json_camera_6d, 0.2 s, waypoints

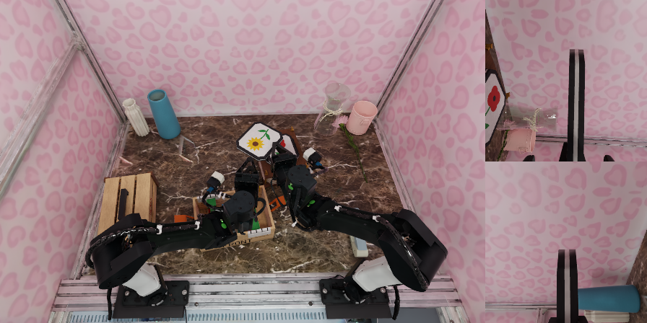R 102 -45 843, -22 -80 56, 3 57 82, 12. L 22 12 814, 13 -82 56, -4 -57 -82, 43. Camera 940, -2 -55 -83
{"right": {"position": [0.102, -0.045, 0.843], "rotation": [0.975, -0.200, 0.099, 0.032, 0.566, 0.823], "gripper": 0.012}, "left": {"position": [0.022, 0.012, 0.814], "rotation": [-0.991, -0.083, 0.106, -0.040, -0.572, -0.820], "gripper": 0.043}}

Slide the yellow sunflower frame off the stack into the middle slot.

{"right": {"position": [0.102, -0.045, 0.843], "rotation": [0.974, -0.201, 0.106, 0.030, 0.576, 0.817], "gripper": 0.000}, "left": {"position": [0.028, -0.004, 0.819], "rotation": [-0.988, -0.100, 0.118, -0.040, -0.572, -0.820], "gripper": 0.044}}
